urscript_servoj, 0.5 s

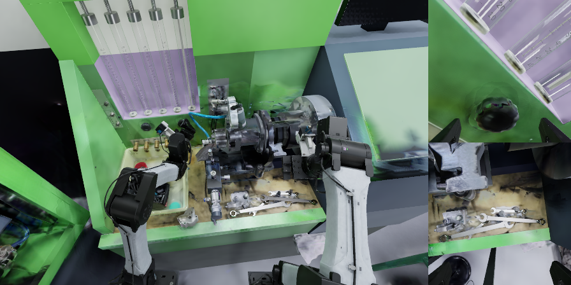R joints -14 78 98 -84 -5 -12, 276 -279 306, 44 -1 -90, 0 -100 0, 95. L joints -14 115 67 46 -21 -48, 570 150 222, 99 12 -2, 10 -68 73, 76. Camera -60 -31 830, 66 4 -75, 2 -100 -3
servoj([-0.2404, 1.3581, 1.7019, -1.4718, -0.0940, -0.2165]) # right
rq_move(0) # right
servoj([-0.2425, 2.0037, 1.1691, 0.8101, -0.3628, -0.8334]) # left
rq_move(51) # left

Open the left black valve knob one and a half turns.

servoj([-0.0314, 1.8870, 0.9588, 0.9102, -0.1601, 0.0050]) # left
rq_move(25) # left
